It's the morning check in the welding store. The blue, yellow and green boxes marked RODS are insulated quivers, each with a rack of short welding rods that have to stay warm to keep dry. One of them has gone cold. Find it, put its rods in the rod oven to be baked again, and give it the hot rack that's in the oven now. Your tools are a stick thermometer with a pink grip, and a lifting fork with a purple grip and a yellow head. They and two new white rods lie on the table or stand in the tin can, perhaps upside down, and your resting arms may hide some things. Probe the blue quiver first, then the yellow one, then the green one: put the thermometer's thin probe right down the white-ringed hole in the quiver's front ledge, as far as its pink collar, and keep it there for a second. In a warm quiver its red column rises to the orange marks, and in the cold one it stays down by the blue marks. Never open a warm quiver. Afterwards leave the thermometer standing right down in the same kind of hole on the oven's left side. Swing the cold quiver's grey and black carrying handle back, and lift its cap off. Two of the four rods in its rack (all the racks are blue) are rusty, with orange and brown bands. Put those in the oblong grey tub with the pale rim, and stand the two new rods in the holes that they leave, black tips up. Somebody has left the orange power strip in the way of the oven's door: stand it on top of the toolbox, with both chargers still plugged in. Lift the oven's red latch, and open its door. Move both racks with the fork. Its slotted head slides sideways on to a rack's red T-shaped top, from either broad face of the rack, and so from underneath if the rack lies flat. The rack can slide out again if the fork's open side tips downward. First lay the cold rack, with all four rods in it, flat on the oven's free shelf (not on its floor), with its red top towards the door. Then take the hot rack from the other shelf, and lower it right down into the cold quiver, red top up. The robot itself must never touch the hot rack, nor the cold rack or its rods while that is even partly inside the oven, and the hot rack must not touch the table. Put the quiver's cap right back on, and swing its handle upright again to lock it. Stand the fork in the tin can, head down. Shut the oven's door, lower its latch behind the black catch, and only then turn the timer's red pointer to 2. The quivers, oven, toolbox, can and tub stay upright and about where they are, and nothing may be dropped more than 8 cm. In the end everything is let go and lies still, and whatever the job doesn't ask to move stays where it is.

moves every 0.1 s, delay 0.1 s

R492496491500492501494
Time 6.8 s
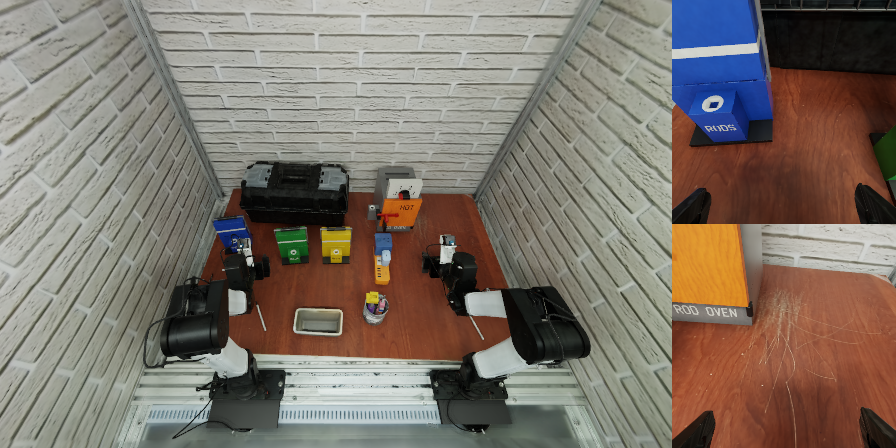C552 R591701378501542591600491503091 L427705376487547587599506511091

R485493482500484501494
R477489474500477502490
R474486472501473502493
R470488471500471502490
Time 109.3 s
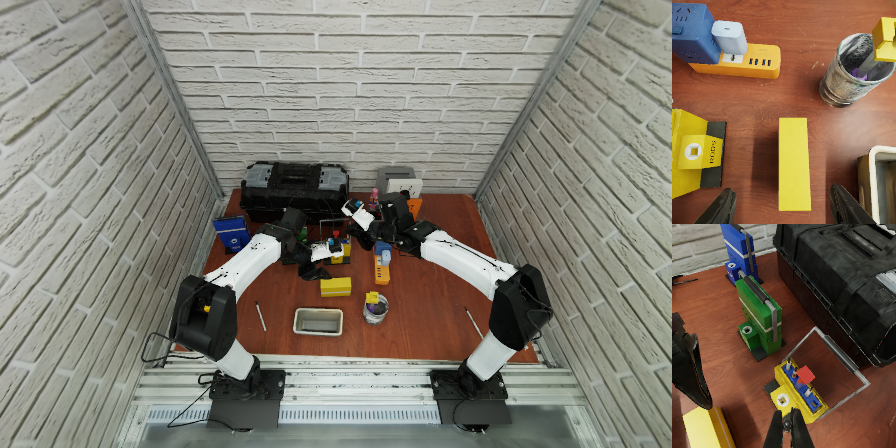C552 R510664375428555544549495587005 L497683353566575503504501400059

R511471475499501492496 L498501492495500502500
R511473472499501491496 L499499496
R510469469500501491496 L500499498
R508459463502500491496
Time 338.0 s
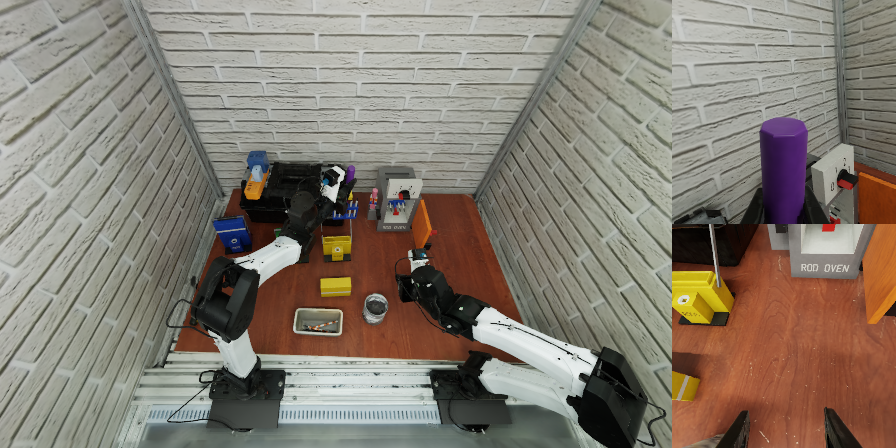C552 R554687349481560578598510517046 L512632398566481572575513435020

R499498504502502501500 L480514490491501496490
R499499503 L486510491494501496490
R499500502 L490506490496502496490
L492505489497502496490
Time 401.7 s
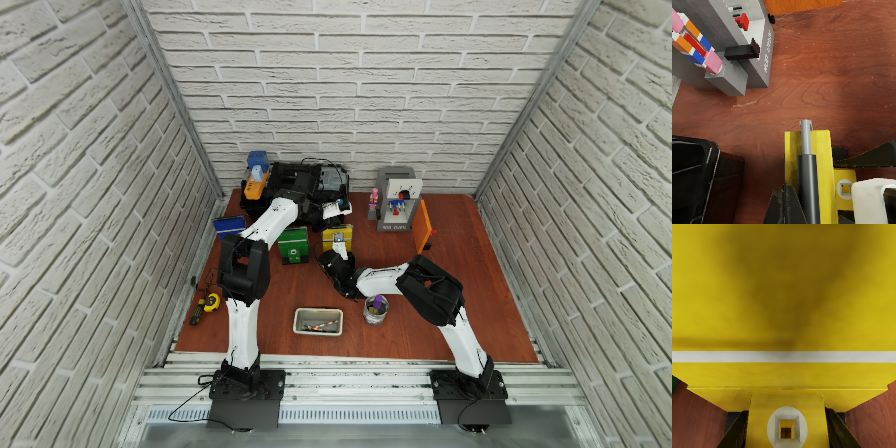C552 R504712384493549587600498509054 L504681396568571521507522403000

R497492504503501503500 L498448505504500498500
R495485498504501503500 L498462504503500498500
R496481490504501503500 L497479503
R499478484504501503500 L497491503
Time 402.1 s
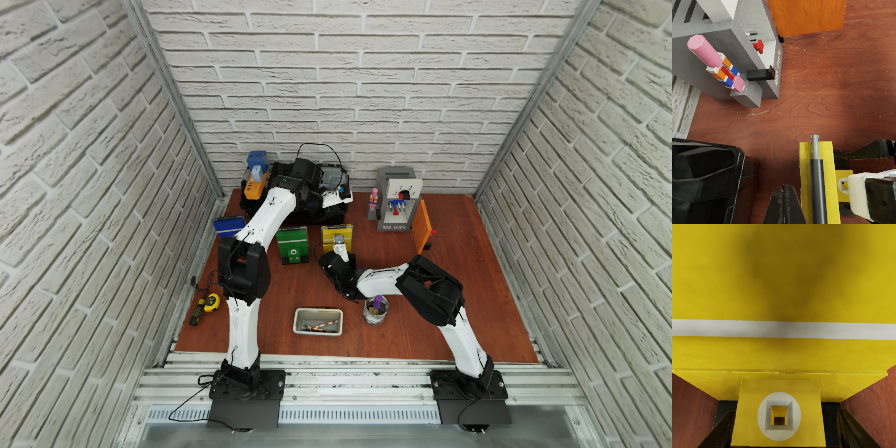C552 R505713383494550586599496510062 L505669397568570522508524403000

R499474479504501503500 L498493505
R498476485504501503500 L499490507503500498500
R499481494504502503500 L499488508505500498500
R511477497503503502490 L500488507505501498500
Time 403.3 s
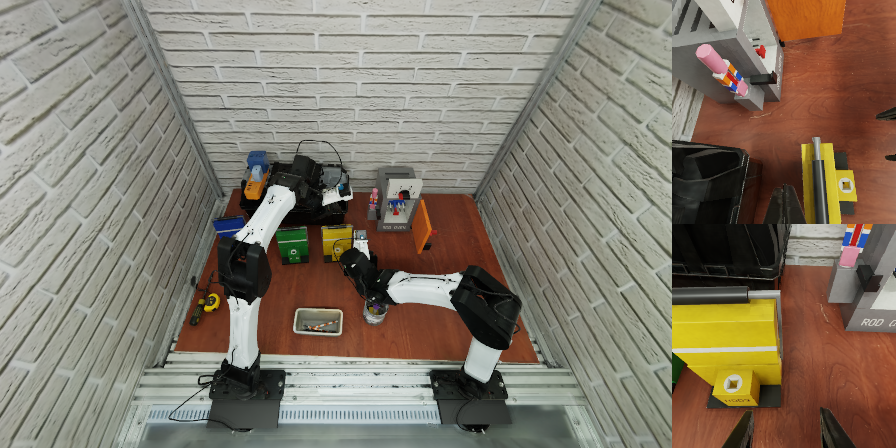C552 R521691374493548588600501507039 L505667398569569523507525403000

R535470499500500498492 L500502500
R536472499500500498492
R536475500
R537476500499499497494
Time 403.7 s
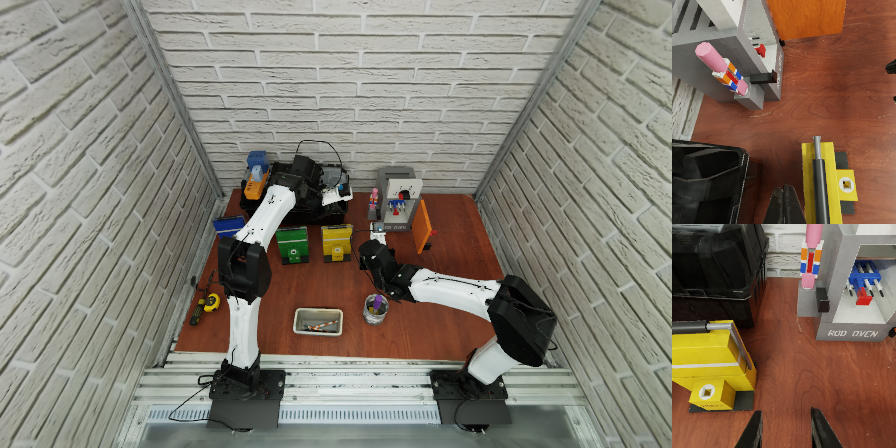C552 R532682374495547588600501505029 L505667398569569522507525403000

R537477501499499497494
R537478502
R537479502499498498494
R537481503499498498494
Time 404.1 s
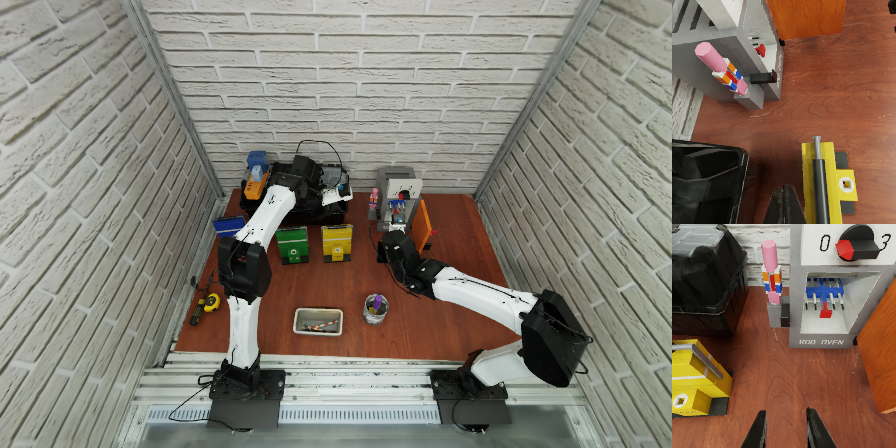C552 R545674375497548588600501503023 L505667398568569522507525403000

R536481503499498498500
R537483505499498497494
R537484506499497497494
R536484507500497498500
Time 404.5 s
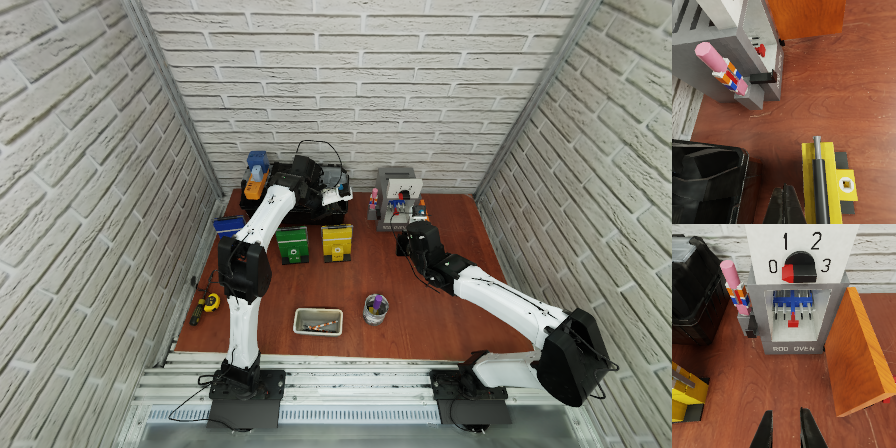C552 R561668377499549587600500501014 L505667398568569522507525403000

R535486511501497498495
R533488515501496499495
R530490517501496499500
R518489513502495499500
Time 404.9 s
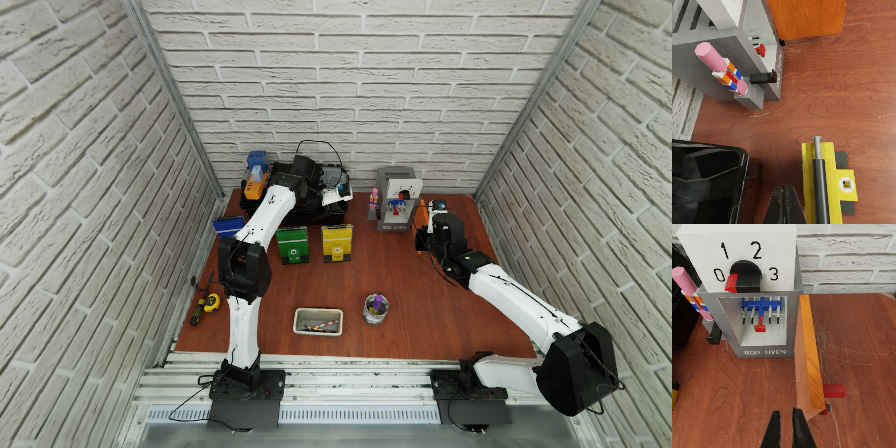C552 R573667380502551586600499498007 L505667398568569522507525403000

R510490514503495499494
R507491516504495499494
R510492519504497500500
R510490519505498500500
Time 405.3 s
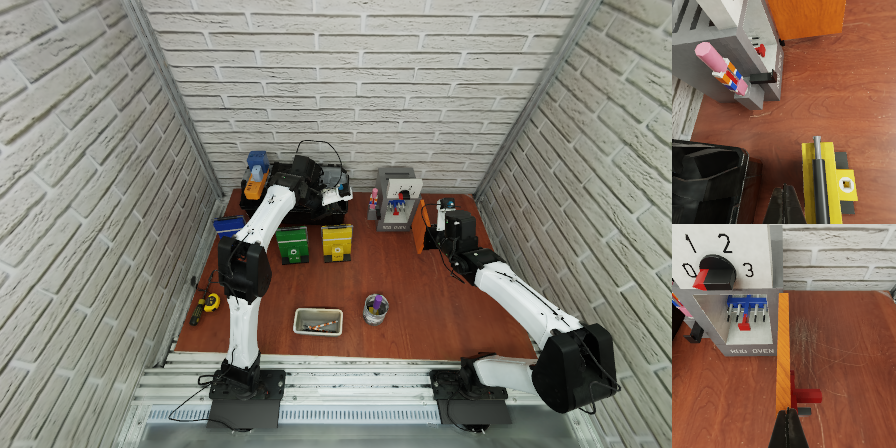C552 R580670382501554584600499500000 L505667398568569522507525403000

R507486518506497500500
R504483517507497500500
R504482517507497500500
R504483517507498500500
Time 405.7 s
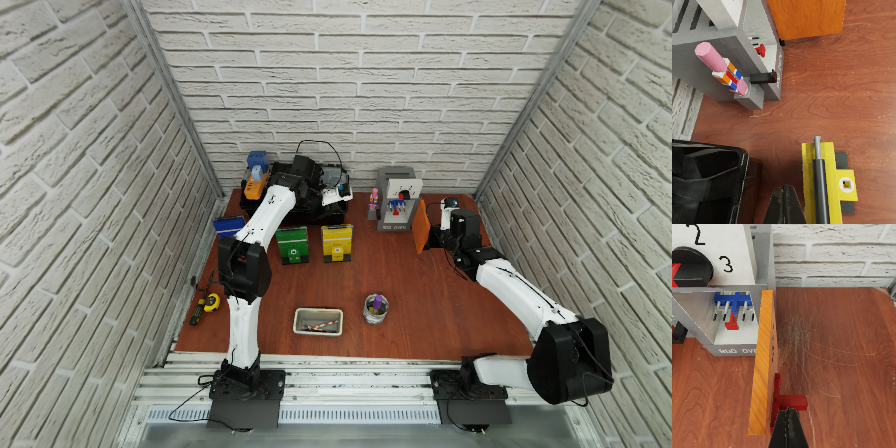C552 R583671384500555584600499500000 L505667398568569522507525403000

R505484517507498500500
R504484516507498500500
R502483515507498499500
R500482513507498499500
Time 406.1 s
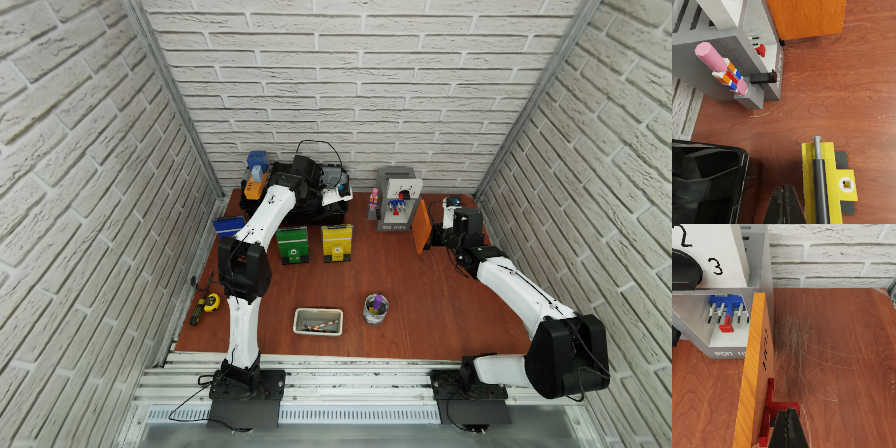C552 R585672385500555583600499500000 L505667398568569522507525403000

R499482512507498499500
R499482512507499500500
R499482512507499500500
R500482512507499500500
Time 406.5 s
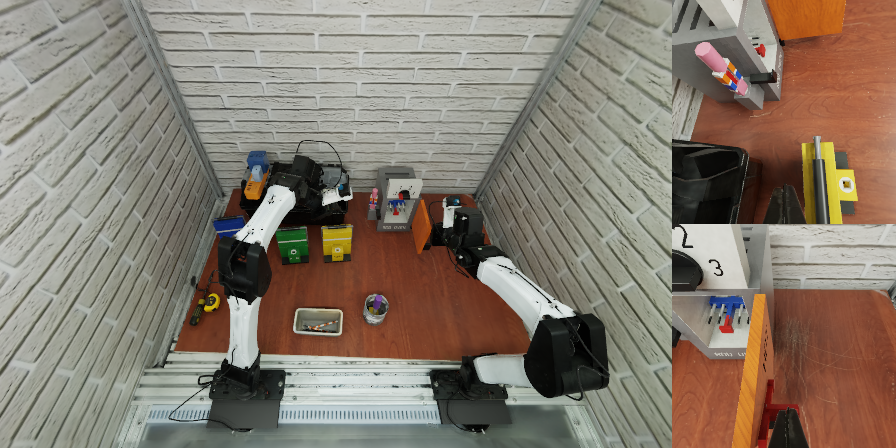C552 R584671386500554584600499501000 L505667398568569522507525403000

R500485510506499500500
R500490506504500500500
R499496502
hold
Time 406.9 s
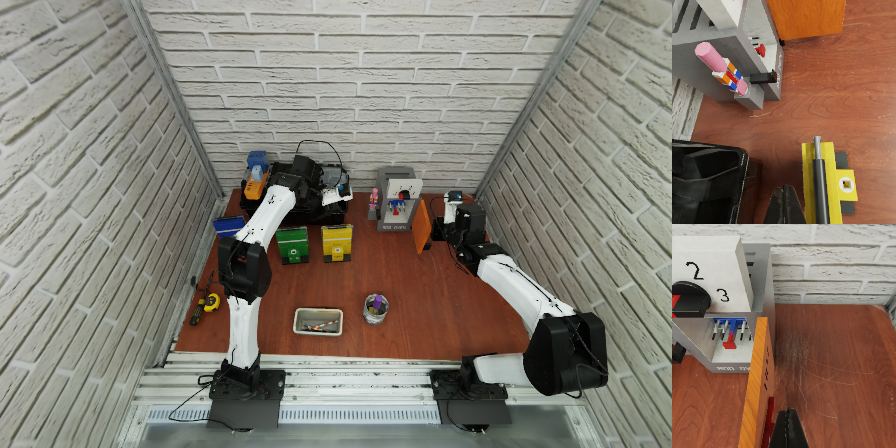C552 R585667388499550587600499501000 L505667398568569522507525403000

hold
hold
R500511500
R500520500
R501530499
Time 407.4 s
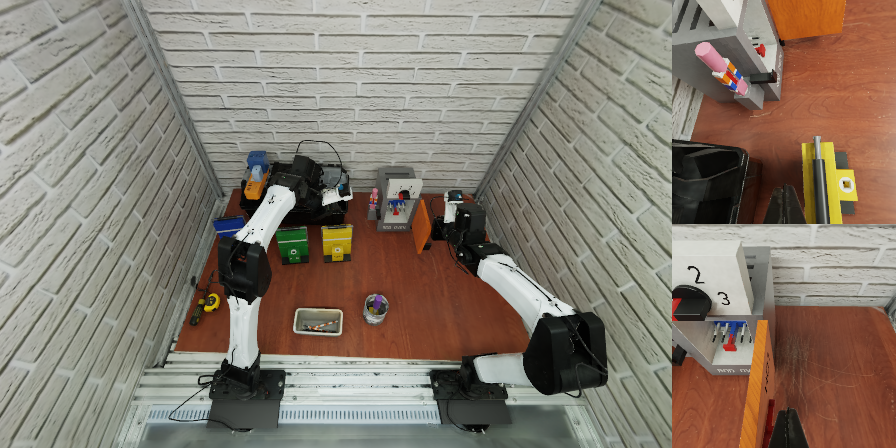C552 R584667389499549587600499501000 L505667398568569522507525403000

R501539497
R496532497
R492520498
R493509498
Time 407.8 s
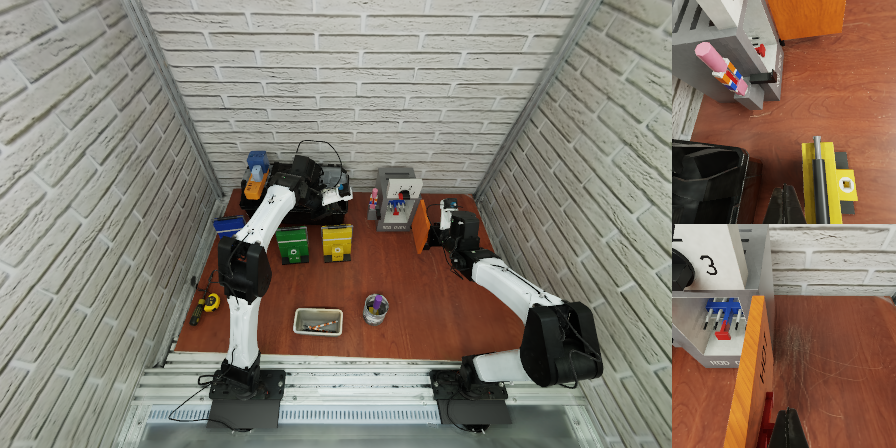C552 R584676389499550587600499502000 L505667398568569522507525403000

R495506497
R498509495
R500511494
R499512494497501500500
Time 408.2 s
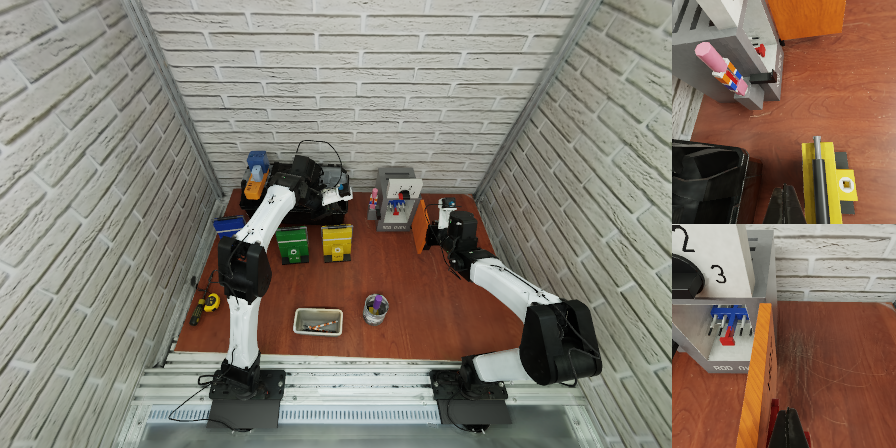C552 R583675390499548588600499502000 L505667398568569522507525403000

R499512494497501500500
R499510495497500500500
R500506497
R500498500
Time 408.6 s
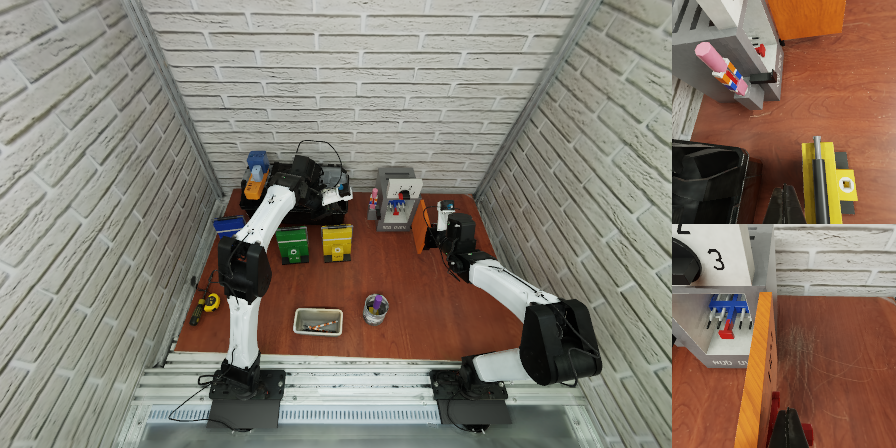C552 R583677389499549587600499502000 L505667398568569522507525403000

R500493502
R489492502
R478491502500500500500
R469492504
